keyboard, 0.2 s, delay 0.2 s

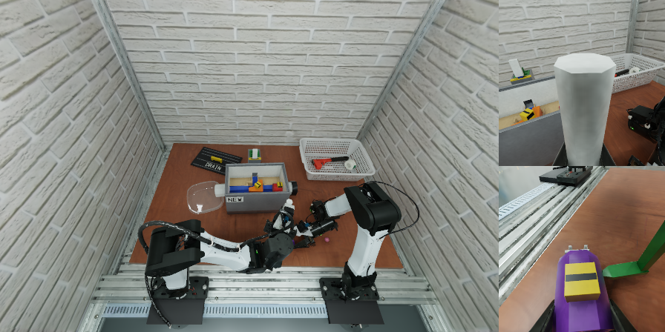R 186 841 307, -87 39 -31, -33 0 94, 46. L 137 651 348, 32 8 94, 94 8 -32, 20. Camera 865, 1 76 65, 100 -2 0

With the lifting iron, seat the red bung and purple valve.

R> x6 L> d2 s3 x14
